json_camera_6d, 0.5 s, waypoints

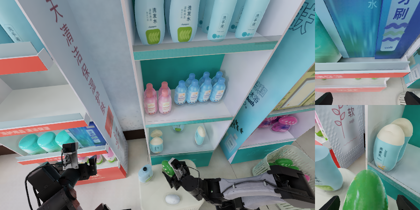R 61 320 717, -62 -23 75, 73 -53 44, 75. L -310 226 589, -8 -24 97, 99 -10 6, 92. Camera 884, -3 -68 -73
{"right": {"position": [0.061, 0.320, 0.717], "rotation": [-0.295, -0.817, -0.495, 0.725, -0.529, 0.441], "gripper": 0.075}, "left": {"position": [-0.310, 0.226, 0.589], "rotation": [-0.080, -0.967, -0.242, 0.994, -0.097, 0.056], "gripper": 0.092}}

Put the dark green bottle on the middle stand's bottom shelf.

{"right": {"position": [0.061, 0.319, 0.715], "rotation": [-0.288, -0.821, -0.492, 0.724, -0.523, 0.449], "gripper": 0.034}, "left": {"position": [-0.310, 0.226, 0.589], "rotation": [-0.080, -0.967, -0.242, 0.994, -0.097, 0.056], "gripper": 0.092}}
